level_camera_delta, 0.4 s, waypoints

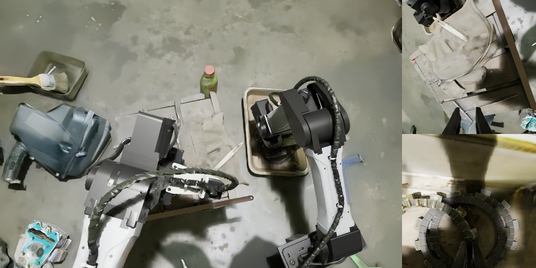R 266 1064 268, 30 95 1, 12 -2 -99, 9. L -50 636 114, 21 94 26, -25 31 -92, 20. Camera 1094, 1 96 28, 100 -1 0

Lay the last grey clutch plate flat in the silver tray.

R502500503501500497491 L503506498496502499501
